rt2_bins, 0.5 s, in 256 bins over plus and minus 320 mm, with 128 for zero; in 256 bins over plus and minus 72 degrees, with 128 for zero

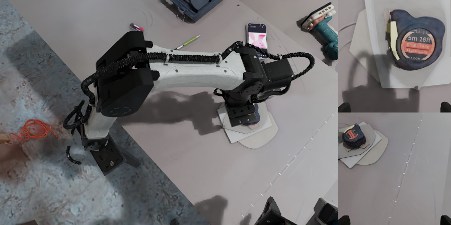R 294 -214 189, 66 32 -68, 44 -90 0, 94. L 400 60 88, 17 -6 -98, -36 -93 0, 93. Camera 112 -8 699, 18 26 -95, 82 -58 0

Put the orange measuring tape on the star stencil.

0 128 128 128 128 128 128 0 106 171 145 122 114 151 1
